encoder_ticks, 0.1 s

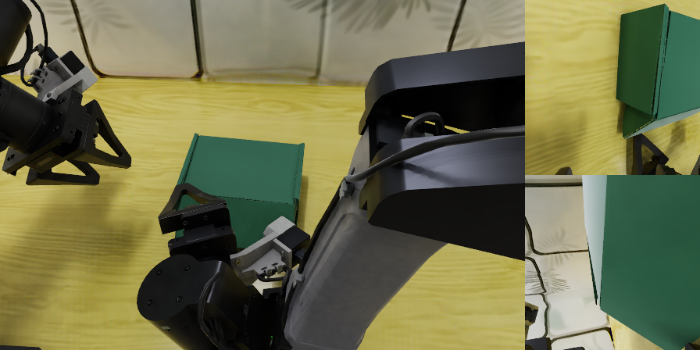R joints 86 120 42 53 62 113, 174 77 65, 91 35 -21, -21 -6 -98, 89. L joints -12 68 40 -41 32 -20, 220 181 106, 19 -56 -80, -1 -82 57, 52. Camera -148 -21 514, 67 3 -75, 5 -100 0
3023,3415,2531,2653,2755,3337,89,1913,2822,2500,1584,2407,1819,52

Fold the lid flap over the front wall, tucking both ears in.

3012,3418,2530,2647,2734,3321,90,1913,2822,2500,1585,2407,1819,53
